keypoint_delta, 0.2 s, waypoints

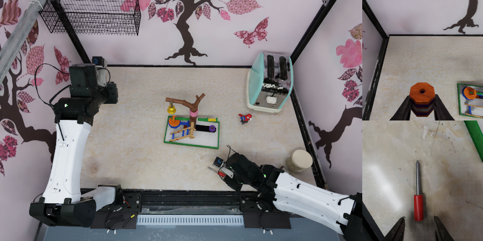R 199 890 226, -34 91 25, 52 -5 85, 39. L -253 586 460, 0 64 77, 100 0 -1, 29. Camera 918, 0 87 49, 100 0 0

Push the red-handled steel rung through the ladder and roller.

R494506503494498500498497508 L500500500470500500529501499
